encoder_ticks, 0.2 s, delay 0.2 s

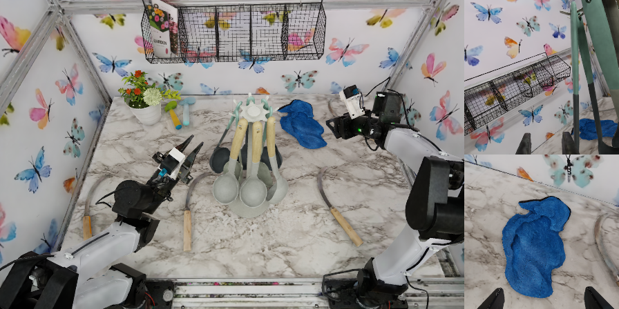R joints -9 103 70 -9 -25 -20, 490 -300 154, 73 34 -59, 41 -91 -2, 67. L joints -23 65 17 69 16 17, 294 131 305, 72 -61 33, -49 -78 -38, 22. Camera -106 31 835, 56 1 -83, 0 -100 -2
1947,3219,2848,1950,1763,1820,67,1782,2790,2244,2832,2234,2243,22

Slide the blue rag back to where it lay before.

1998,3237,2851,1895,1876,1884,49,1782,2790,2244,2832,2234,2243,23
